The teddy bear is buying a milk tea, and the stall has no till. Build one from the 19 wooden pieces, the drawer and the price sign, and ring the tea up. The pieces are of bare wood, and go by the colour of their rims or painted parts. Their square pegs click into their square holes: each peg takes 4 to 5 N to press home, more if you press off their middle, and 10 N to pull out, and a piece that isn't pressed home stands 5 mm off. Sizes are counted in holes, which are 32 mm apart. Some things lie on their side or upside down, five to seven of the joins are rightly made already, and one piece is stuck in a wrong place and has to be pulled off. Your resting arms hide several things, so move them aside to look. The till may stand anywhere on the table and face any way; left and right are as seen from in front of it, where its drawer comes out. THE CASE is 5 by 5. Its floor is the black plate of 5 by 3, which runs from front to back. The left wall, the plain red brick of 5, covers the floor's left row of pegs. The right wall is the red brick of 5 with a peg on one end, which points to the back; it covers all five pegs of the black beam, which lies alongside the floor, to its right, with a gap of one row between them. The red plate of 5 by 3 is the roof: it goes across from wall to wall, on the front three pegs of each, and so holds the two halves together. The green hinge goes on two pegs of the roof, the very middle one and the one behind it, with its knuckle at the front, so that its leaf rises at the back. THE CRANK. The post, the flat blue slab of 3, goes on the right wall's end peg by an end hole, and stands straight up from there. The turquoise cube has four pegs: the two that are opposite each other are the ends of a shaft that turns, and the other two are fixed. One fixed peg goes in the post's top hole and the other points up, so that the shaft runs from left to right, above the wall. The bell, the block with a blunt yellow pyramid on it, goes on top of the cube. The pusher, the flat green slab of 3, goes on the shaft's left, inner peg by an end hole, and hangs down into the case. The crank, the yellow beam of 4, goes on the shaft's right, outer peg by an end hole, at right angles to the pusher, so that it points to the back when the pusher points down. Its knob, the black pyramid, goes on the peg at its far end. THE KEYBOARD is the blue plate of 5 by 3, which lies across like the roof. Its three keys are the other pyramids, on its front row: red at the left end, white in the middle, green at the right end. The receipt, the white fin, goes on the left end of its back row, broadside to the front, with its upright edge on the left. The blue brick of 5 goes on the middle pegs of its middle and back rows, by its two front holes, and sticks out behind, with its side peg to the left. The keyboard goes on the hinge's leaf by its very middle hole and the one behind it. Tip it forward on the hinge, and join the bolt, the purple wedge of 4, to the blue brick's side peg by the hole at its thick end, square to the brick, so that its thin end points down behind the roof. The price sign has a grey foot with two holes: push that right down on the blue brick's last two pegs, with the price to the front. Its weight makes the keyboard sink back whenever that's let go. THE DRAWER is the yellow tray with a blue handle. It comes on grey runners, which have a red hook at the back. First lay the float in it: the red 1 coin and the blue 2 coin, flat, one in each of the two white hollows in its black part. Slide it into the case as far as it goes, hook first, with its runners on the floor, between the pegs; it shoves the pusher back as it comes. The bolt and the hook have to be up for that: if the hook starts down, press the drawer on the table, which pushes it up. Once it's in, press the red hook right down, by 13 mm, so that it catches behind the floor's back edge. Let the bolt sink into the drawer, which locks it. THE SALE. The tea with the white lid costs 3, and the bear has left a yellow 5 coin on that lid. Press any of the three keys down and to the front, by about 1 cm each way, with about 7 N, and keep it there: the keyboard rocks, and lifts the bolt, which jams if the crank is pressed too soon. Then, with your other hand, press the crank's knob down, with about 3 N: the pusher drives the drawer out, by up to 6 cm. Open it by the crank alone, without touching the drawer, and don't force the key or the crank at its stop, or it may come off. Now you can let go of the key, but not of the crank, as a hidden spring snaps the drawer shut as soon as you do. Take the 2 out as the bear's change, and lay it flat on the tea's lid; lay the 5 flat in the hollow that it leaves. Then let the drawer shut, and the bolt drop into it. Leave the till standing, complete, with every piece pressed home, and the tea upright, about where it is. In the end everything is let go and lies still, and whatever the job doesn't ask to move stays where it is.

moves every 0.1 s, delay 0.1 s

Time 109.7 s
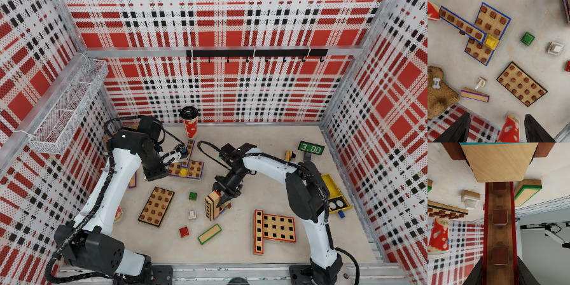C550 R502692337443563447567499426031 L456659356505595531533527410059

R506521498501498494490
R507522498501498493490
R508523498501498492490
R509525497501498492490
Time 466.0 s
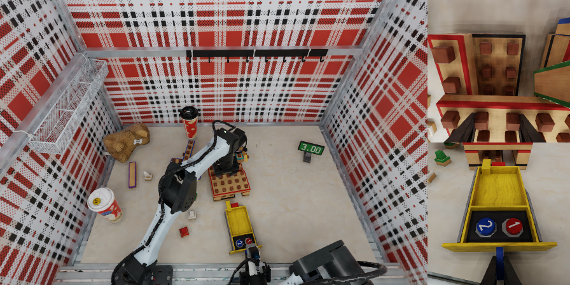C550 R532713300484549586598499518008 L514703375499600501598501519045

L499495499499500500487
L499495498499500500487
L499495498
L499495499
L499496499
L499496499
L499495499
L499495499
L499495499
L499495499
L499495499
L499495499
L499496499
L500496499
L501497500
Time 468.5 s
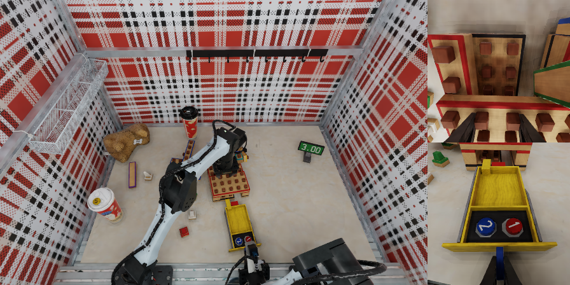C550 R532714302486549586599499517008 L513703374498600499598502519045

R494499506 L496521489493501504490
R495499506 L496524488492501505490
R495499506 L495526486491501505490
R496498506 L495528485490501506490
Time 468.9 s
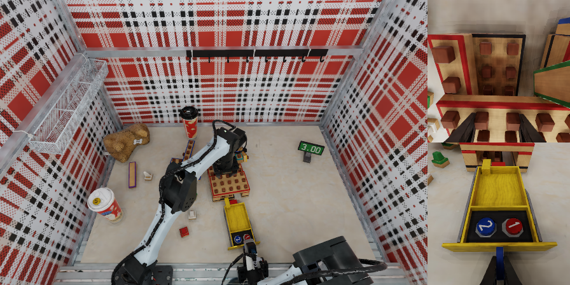C550 R531714304486549586598498518008 L513703374498600499598502519045

R495498505 L495530484490501506490
R495498506 L494530484490501506490
R496499507 L494530484490501506490
R496498507 L494530484490501506490
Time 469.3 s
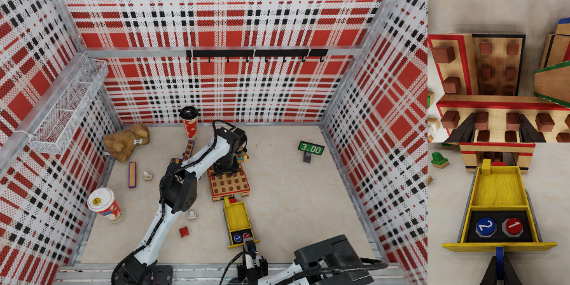C550 R531714305485549586598498518008 L513703374498600499598502519045

R495498506 L494530484490501506490
R495498505 L495530484490501506490
R495498504 L494530484490501506490
R496499503 L494529485491501505490
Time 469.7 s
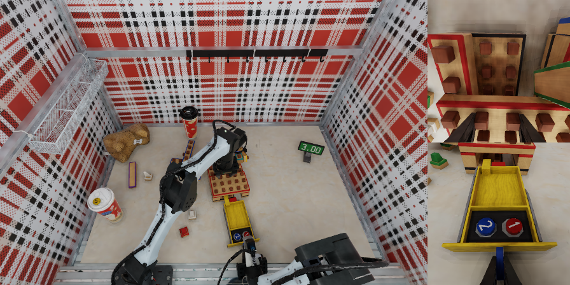C550 R531714306485549586598498518008 L513703374498600499598503518045

R496499502 L495528485491501505490
R496498502 L495528485491501505490
R497498502 L494528485491501505490
R497498502 L494528485491501505490
R497498502 L495528485491501505490
R497498502 L495528485491501505490
R497498502 L494528485491501505490
R497499502 L495528485491501505490
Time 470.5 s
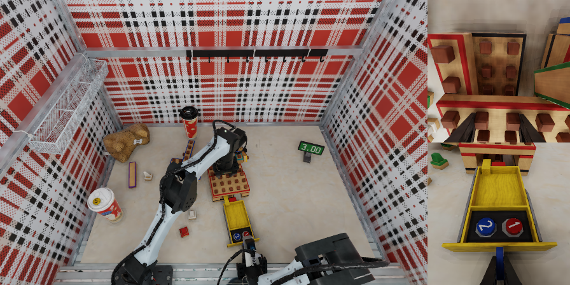C550 R530713306485549586598498518008 L513703374498600499598503518045

R497499502 L495528485491501505490
R498499501 L495528485491501505490
L495528485491501505490
L494528485491501505490
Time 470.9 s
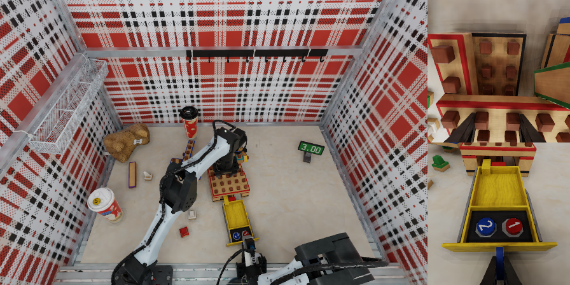C550 R530713306485548586598499518008 L513703374498600499598503518045

R497498500500502501493 L495528485491501505490
R494497499500503501493 L495528485491501505490
R493497498501504500493 L494528485491501505490
R495497499501503500493 L494528485491501505490
R500499500501502498493 L495528485491501505490
R504500501501501497493 L495528485491501505490
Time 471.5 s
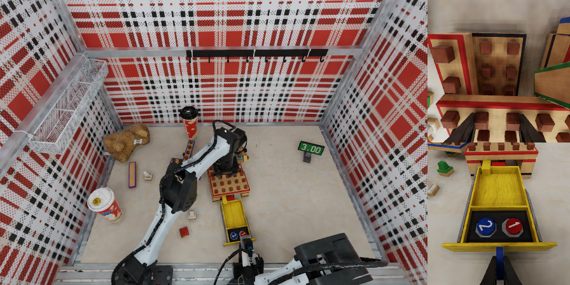C550 R527711306485548587599501516008 L513703374498600499598503518045

R503499501 L495528485491501505490
R502499500 L495528485491501505490
R502499500 L495528485491501505490
R502499501 L495528485491501505490
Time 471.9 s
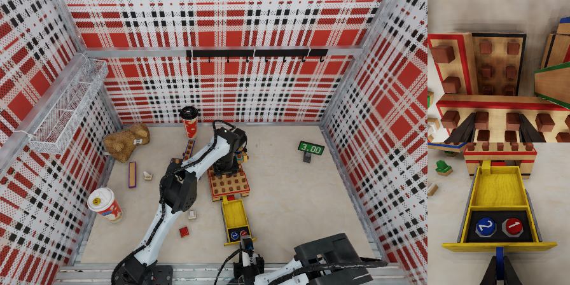C550 R528711306486548587599500516008 L513703374498600499598503518045

R501499502 L494528485491501505490
R500499503 L494528485491501505490
R500499505 L495528485491501505490
R500499507 L495528485491501505490
R499499507 L495528485491501505490
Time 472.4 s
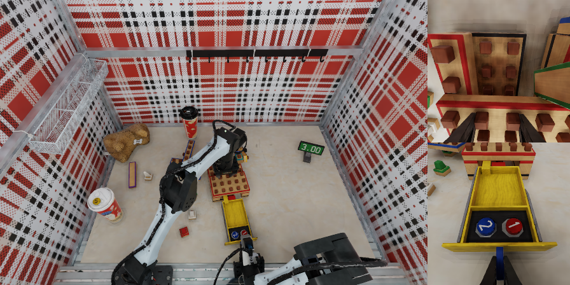C550 R528711307487548587599499515008 L513703374498600499598502518045

R498499508500500500493 L494528485491501506490
R497499509 L494528485491501506490
R497499507 L495528485491501505490
R497499507499500500493 L495528485491501505490
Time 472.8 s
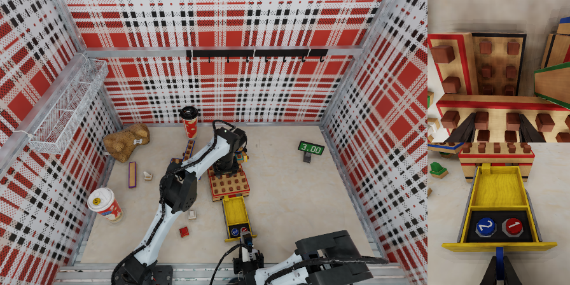C550 R528711309488548587599499514008 L513703374498600499598502518045

R496499507 L495528485491501505490
R497499507 L495528485491501505490
R497500507 L495528485491501505490
R496500507 L495528485491501506490
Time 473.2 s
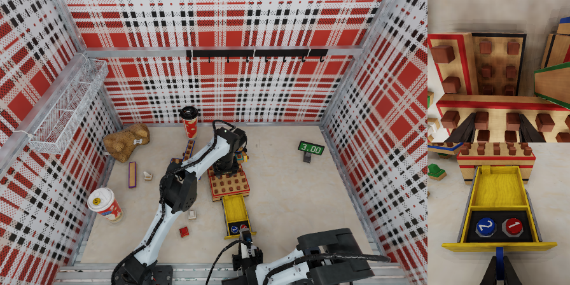C550 R528711312488548587599499514008 L513703374498600499598502518045

R497500507499499501493 L495528485491501506490
R497500508 L495528485491501505490
R497499509 L495528485491501505490
R496500508 L495528485491501506490
